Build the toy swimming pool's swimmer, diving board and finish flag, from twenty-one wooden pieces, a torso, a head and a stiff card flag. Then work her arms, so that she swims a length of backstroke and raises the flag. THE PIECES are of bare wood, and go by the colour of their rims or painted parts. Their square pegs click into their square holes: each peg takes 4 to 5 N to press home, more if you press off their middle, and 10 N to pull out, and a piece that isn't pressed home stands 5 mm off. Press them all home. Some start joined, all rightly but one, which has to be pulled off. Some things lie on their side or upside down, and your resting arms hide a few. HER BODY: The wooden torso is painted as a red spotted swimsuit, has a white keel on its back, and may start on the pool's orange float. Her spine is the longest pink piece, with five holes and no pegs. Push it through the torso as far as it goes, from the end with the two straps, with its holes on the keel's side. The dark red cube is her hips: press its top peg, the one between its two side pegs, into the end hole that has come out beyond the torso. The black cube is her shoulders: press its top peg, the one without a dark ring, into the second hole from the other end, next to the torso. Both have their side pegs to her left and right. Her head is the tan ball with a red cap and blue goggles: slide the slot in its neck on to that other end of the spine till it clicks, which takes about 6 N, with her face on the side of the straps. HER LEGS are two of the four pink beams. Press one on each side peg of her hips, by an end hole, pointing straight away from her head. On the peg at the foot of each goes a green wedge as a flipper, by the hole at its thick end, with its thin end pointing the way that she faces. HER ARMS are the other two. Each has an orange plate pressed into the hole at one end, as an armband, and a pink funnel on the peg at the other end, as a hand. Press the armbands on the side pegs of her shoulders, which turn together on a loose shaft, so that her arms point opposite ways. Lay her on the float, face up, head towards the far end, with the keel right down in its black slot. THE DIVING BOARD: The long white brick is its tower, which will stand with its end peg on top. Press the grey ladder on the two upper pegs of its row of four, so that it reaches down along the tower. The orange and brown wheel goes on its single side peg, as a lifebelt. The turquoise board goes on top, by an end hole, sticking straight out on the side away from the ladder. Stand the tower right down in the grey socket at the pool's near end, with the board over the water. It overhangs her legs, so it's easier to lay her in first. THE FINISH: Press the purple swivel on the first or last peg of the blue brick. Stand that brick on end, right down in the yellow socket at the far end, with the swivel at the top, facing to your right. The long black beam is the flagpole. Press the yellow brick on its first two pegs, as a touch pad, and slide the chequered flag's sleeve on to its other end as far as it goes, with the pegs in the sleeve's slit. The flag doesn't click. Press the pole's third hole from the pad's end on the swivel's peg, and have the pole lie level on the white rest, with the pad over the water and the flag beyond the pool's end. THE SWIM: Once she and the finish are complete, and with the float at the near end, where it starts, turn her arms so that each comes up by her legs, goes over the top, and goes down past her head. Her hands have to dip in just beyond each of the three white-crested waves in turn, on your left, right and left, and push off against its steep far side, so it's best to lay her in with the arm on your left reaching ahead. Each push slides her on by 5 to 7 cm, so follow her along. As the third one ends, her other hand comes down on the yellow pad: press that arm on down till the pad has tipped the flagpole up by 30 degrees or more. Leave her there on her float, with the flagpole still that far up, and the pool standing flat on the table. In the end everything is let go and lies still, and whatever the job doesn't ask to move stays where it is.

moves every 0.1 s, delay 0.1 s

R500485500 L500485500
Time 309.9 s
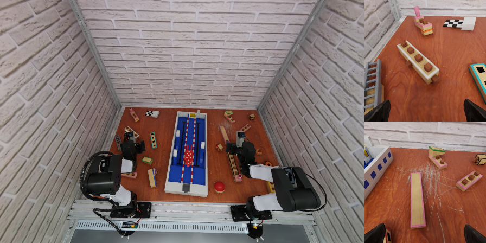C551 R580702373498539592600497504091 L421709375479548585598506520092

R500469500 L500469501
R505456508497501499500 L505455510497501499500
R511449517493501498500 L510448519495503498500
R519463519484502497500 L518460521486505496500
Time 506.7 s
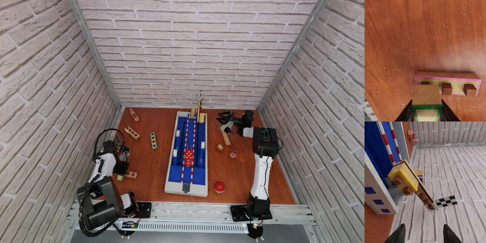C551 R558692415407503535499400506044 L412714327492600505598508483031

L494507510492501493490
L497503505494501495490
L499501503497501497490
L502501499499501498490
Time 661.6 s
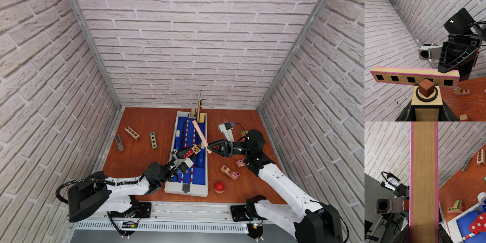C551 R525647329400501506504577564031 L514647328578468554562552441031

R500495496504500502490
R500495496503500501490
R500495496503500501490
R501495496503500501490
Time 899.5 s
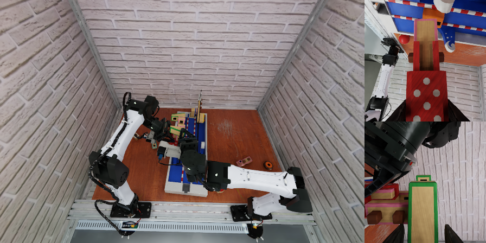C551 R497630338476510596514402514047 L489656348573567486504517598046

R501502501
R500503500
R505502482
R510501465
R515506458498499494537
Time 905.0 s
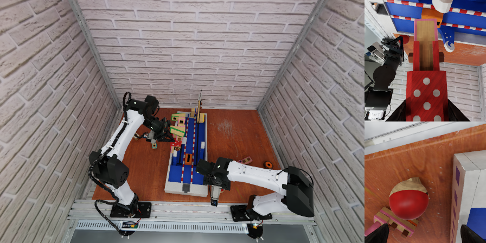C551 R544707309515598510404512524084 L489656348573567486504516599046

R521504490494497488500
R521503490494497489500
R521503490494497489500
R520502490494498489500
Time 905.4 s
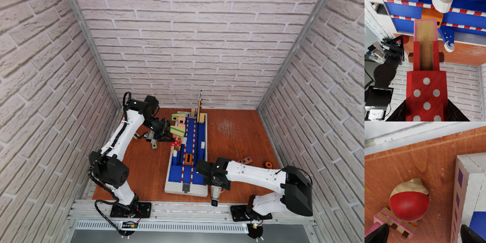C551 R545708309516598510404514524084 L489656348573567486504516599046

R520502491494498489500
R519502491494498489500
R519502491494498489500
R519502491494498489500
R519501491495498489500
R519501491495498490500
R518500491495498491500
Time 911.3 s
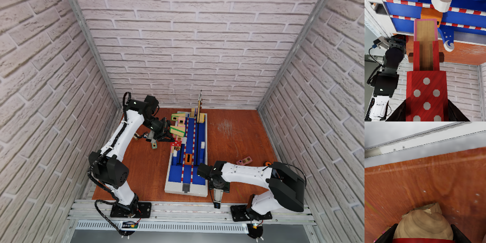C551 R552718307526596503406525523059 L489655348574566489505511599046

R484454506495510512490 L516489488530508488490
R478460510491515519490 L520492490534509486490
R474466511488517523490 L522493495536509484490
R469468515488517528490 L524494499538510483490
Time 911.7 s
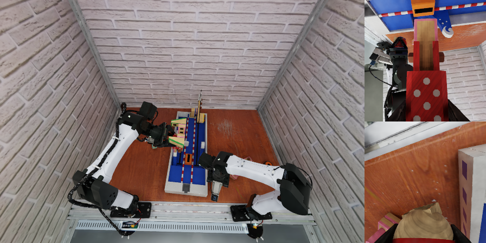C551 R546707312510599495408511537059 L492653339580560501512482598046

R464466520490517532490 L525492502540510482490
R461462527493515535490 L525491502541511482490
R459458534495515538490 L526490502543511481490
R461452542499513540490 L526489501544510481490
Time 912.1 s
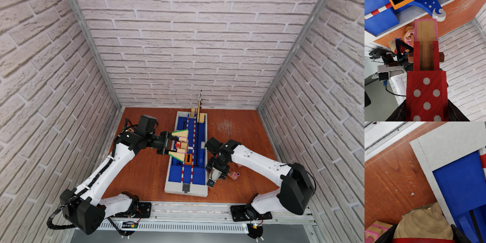C551 R539700320479597487417490555059 L498656335588546509517451585046

R464449546501512541490 L525489500545510480490
R471445551504510542490 L524488500545509480490
R476442553506509543490 L523486501546509480490
R484439556510507543490 L522486500546508480490
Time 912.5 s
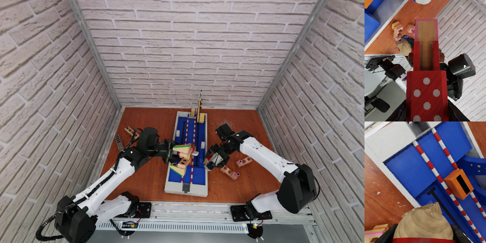C551 R534688336445584495437463568059 L504661331595530511516425564046

R491437557513506543490 L520484498546507479490
R499438553516503540490 L518485497544507479490
R505439549518502537490 L517486496543506480490
R506446538518499531490 L515488497541505481490
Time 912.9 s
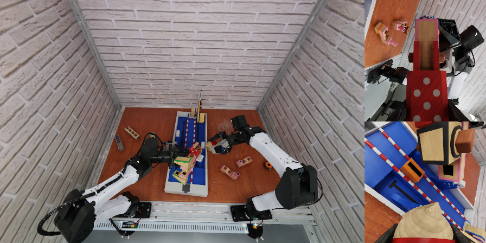C551 R538676352421560511463438569059 L509665328599514508510407536046

R505452529518498527490 L513489495539504481490
R500461517515496520490 L510487496535503482490
R498469509512496515490 L507486496531502483490
R496478503508496511490 L505482498527501485490
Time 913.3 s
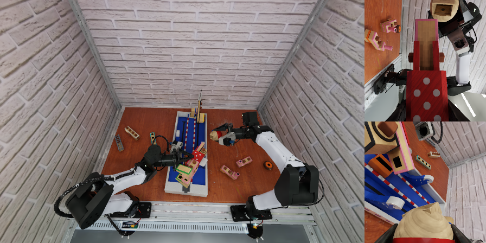C551 R541667360412542519477424560059 L513669326600503503502401514046

R496483501506497509490 L504482499523500487490
R496485500506498508490 L504483502519499489490
R496485498505498507490 L505487503515499491490
R494485496505498506490 L505488506512498492490
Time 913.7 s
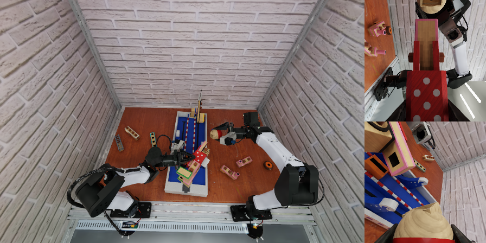C551 R541667360410538519479421558059 L515668326600496500496400502046

R493482494505498506490 L506487508510497493490
R492482493505498505490 L506484510509497493490
R492481492505499505490 L506482510509497493490
R492481493505499504490 L505483510509496493490
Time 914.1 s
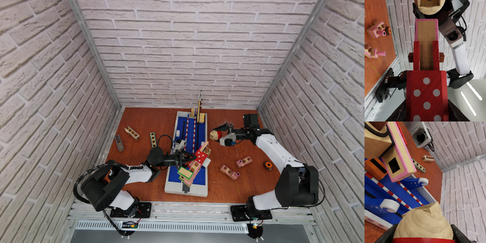C551 R541668360409537520481421558059 L517669327600495499495400500046

R491482493504498504490 L504486509508496494490
R491482495504498504490 L503487508507497494490
R492484496504498503490 L502487508507497494490
R493484496504498503490 L502487507507496494490
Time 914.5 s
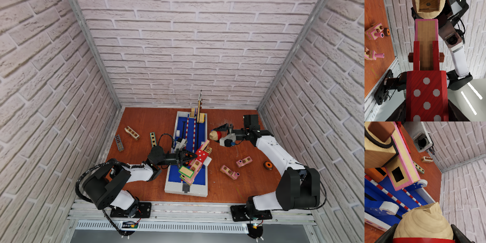C551 R540667359409536520482421558059 L517668328600495499495400499046

R494484496504498503490 L501487506507496494490
R494484496504498503490 L501487506507496494490
R494484496504498503490 L501487506507496494490
R494484497504498503490 L501487506507496494490
R494484497504498503490 L501487506507496494490
R494484496504498503490 L501487506507496494490
R494484496504498503490 L501487506507497494490
R494484497504498503490 L501487505507497494490
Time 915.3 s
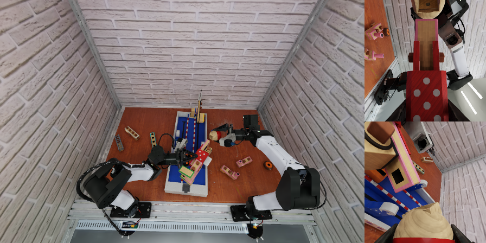C551 R540667359409536520481421558059 L518668328600494499494400499046

R494484497504498503490 L500488505506497495490
R494484496504498503490 L499488504505497495490
R494484496504498503490 L499489504505497496490
R494484497504498503490 L499490504505497496490
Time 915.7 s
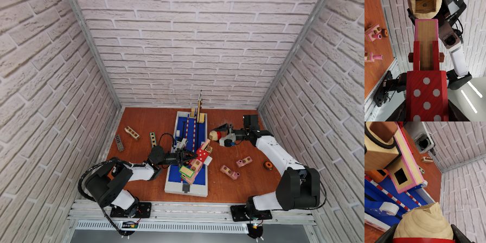C551 R540667359409536520481421558059 L518668328600493499493400497046

R494484497504498503490 L499490504505497496490
R494484497504498503490 L499490504504497496490
R494484496504498503490 L499490504504497496490
R494484496504498503490 L499490504504497496490
R495485497504499503490 L499490504504497496490
R496486498504499503490 L499490504504497496490
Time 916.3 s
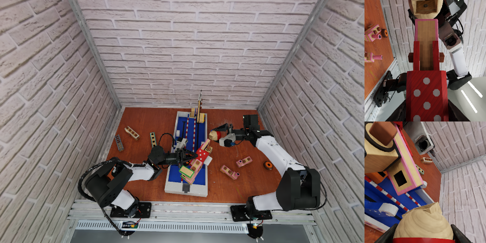C551 R539666358409536520482420557059 L518667328600493499493400497046

R496488498503499503490 L500491504504497496490
R496489497503498502490 L500494503503498497490
R496490497503498502490 L500497502
R496490497503498502490
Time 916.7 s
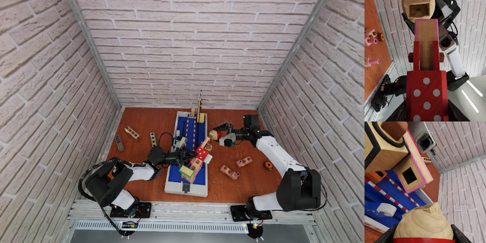C551 R539666359409535521482420557059 L518665329599490501490401493046

R496490497503498502490
R496490497503498502490
R496490497503498502490
R497490497502499502490
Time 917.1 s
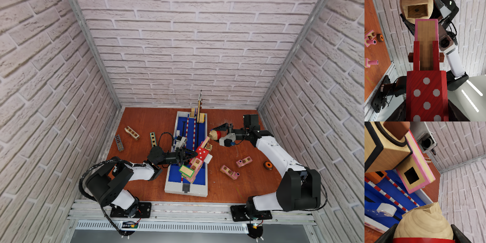C551 R539665358409535520482420557059 L518665329599489501489401493046

R498491498502499502490
R499494499
R499496500
R499497501
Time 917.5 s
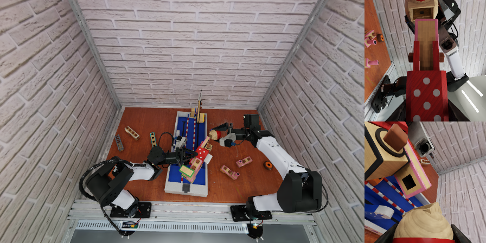C551 R538664358408534520482418555059 L518665329599489501489401493046

R499498501
R499498501 L500500502498502499490
R499498501 L499499504496504497490
R499498501 L500499506497504498490
R499498501 L501497505498504498490
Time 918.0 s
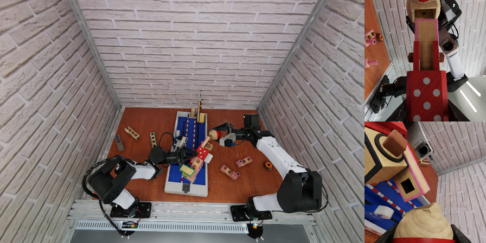C551 R538664358408533520482418555059 L518666330599488500488401496046

L501495503500503499490
L500496500
L499499499
L498502498
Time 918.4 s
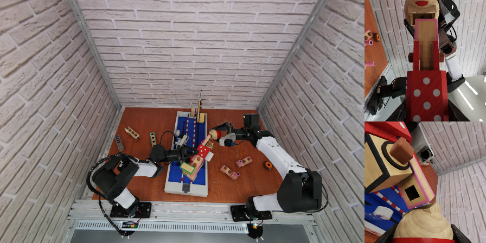C551 R538663358408533520483418555059 L519664331599487499487401495046

L498501498
L498501499
L498501499
L498502499
L498501499
L498501499
L498501499
L498501499
L498502499
L498501499
hold
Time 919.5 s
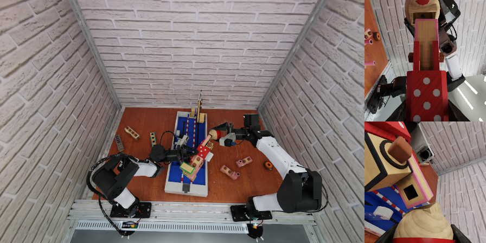C551 R538663358408533520483418555059 L519665331599487498487401496046

hold
hold
hold
hold
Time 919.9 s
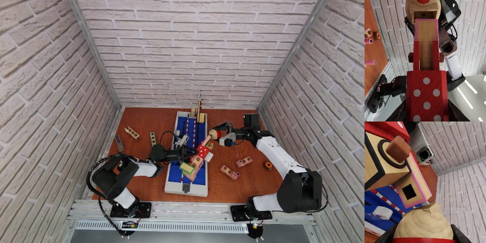C551 R538663358408533520483418555059 L519665331599487497487401496046

hold
hold
L500499501500498501490
L501498503500497502490
L500497503501497502490
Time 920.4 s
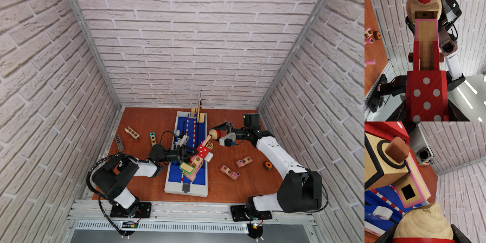C551 R538663358408533520483418555059 L519665331599488497488401497046

L501497503501497501490
L501497503
L501498503
L501497503
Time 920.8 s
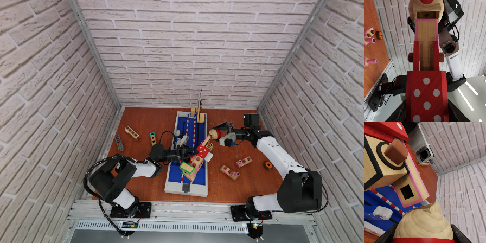C551 R538663358408533520483418555059 L519665331599489498489401498046

L501496502502498500490
L501496502502498499490
L501495502502498499490
L501495502503498499490
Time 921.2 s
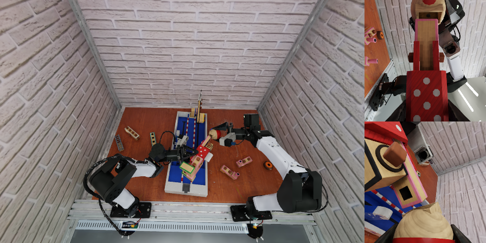C551 R538663358408533520483418555059 L519665331599490498490401498046

L501495502503498499490
L501495502503498499490
L501495502502498499490
L501495502502498499490
L501495502
L500495502
